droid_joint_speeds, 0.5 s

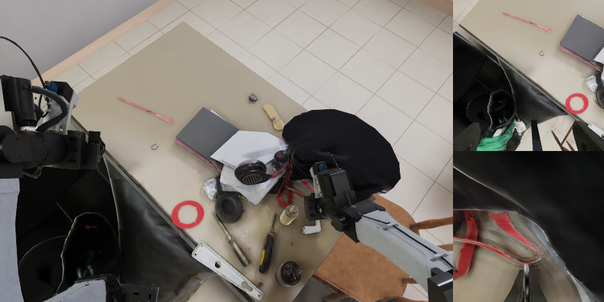R joints 23 88 39 -16 5 9, 299 -199 17, 42 9 -90, 22 -98 0, 6. L joints 12 76 99 -84 6 10, 273 351 312, 49 -1 -87, 0 -100 1, 92. Camera 25 44 847, 44 2 -90, 8 -100 2

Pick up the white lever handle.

[0.02, -0.29, 0.22, -0.54, 0.01, 0.01, 1.00, -0.08, -0.11, -0.16, 0.03, 0.14, -0.03, 0.00]
